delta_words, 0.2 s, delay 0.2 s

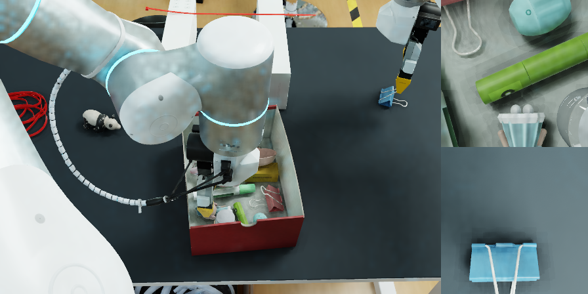R 412 761 809, 1 100 0, 36 0 93, 79. L -12 798 506, 0 100 1, -13 1 -99, 42. Camera 843, 1 78 62, 100 -1 0

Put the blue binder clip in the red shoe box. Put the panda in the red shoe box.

R left 2 tipaway 0 open 1 L right 1 up 9 away 1 tipaway 0 open 1
